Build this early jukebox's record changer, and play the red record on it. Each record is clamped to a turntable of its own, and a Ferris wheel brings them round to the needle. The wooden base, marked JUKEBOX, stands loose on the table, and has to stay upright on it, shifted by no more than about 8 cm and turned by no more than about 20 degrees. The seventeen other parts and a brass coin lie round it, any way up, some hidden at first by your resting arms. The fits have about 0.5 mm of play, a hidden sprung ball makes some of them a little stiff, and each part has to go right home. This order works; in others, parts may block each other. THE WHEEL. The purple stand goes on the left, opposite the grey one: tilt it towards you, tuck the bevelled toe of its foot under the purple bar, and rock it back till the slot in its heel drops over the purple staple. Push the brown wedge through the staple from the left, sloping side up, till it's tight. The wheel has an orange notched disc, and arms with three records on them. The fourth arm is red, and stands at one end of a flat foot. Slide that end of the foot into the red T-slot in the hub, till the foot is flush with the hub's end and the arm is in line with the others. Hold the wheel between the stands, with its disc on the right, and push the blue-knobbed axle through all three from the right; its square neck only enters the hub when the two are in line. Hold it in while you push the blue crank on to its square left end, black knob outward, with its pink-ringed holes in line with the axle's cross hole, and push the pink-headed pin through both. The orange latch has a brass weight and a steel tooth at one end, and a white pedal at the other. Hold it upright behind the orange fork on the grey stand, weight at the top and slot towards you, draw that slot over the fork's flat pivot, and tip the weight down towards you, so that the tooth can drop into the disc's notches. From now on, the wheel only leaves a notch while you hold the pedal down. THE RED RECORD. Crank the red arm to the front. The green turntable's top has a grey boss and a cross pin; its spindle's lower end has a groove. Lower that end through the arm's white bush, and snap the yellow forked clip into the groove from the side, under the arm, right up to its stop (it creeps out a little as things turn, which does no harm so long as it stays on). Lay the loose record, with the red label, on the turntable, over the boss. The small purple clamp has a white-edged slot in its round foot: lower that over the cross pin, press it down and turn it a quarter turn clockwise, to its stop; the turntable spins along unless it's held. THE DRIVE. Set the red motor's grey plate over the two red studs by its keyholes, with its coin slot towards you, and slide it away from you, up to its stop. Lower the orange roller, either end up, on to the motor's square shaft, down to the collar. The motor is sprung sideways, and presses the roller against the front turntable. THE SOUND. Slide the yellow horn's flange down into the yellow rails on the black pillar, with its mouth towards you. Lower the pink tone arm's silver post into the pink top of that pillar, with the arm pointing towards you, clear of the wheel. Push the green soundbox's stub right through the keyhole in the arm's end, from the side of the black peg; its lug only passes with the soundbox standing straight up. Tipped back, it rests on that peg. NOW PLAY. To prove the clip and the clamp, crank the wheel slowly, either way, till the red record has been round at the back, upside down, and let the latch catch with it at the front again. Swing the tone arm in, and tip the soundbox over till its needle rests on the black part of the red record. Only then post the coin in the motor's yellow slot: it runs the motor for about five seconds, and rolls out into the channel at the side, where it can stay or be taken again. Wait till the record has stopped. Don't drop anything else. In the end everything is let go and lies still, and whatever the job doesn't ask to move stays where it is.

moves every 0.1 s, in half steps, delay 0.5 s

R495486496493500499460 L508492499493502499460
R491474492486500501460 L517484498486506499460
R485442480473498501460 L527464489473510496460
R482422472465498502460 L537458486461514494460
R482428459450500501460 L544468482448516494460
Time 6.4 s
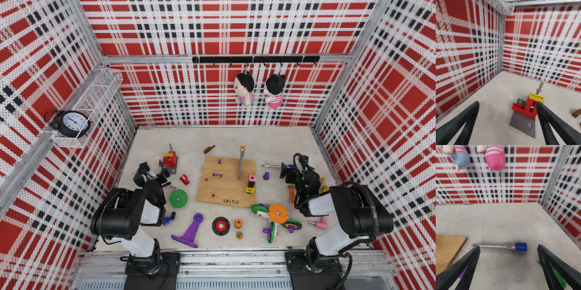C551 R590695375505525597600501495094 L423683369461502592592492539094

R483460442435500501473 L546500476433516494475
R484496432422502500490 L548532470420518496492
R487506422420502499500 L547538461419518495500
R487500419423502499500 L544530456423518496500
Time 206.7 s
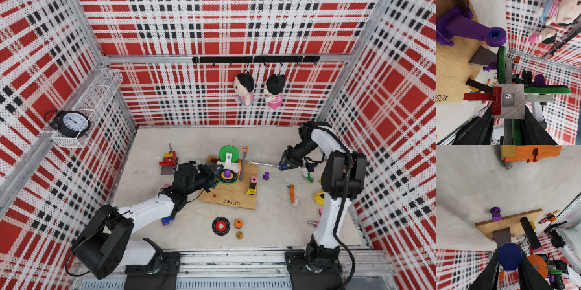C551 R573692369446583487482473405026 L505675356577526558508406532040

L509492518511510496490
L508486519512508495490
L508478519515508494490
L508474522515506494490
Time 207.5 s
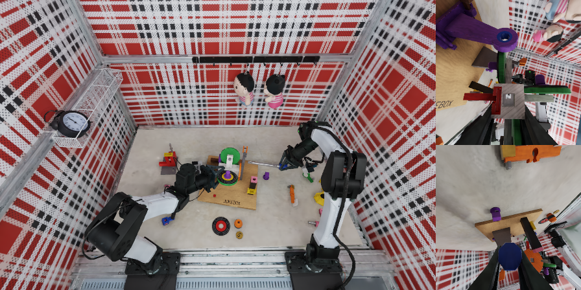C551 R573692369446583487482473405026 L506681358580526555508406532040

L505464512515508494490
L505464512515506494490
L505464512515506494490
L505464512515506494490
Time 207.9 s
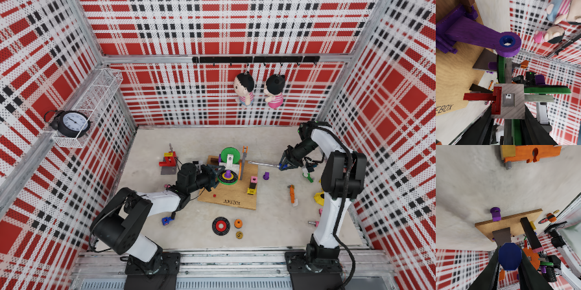C551 R573692369446583487482473405026 L507683360579526555508406532040

L505464509515506494490
L505466507515504494490
L506470502514504496490
L506478502511502496490
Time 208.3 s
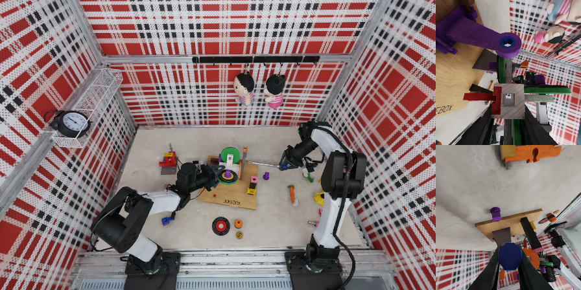C551 R573692369446583487482473405026 L507683360580525555508406532040

L504486501507502498490
L503494497
L502502494
L502506494
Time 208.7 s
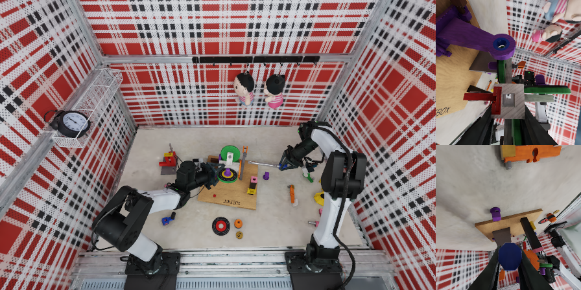C551 R573692369446583487482473405026 L507681362581523554507405529040

L502508494
L503510500
L505514504
L505516509
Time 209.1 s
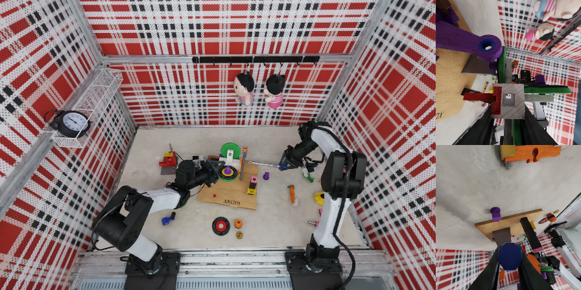C551 R573692369446583487482473405026 L507678363581519556506403524040

L505516512
L504514514
L504510514
L504508514
L505510512
L507510511
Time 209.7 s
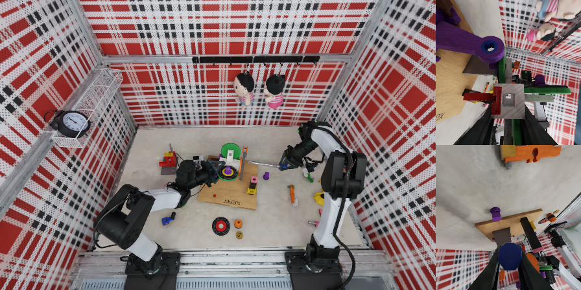C551 R573692369446583487482473405026 L507679364581520555506403525040

L508512512
L508512512
L508510512
L506506508
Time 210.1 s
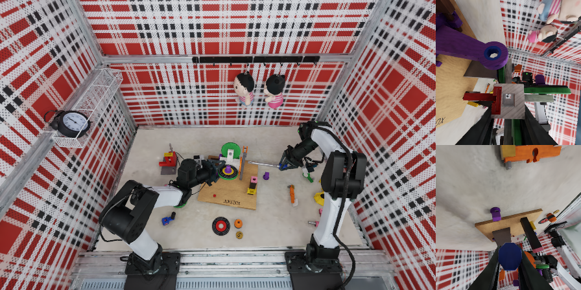C551 R573692369446583487482473405026 L508681366581520555506403525040

L505504504
hold
hold
L501504498
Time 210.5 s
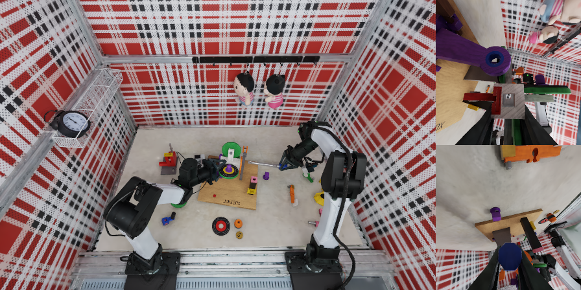C551 R573692369446583487482473405026 L508683368581520556506404525040

L501504498
L501504498
hold
hold
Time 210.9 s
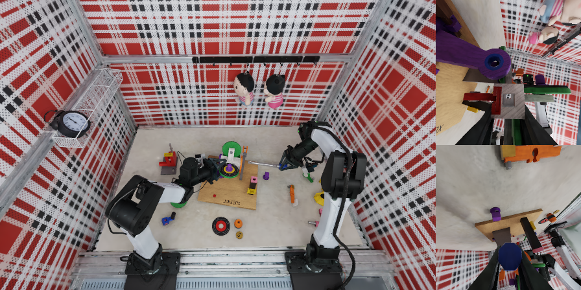C551 R573692369446583487482473405026 L509683369581520556506403525040

L502502504
L504506508
L503510513
L501512514
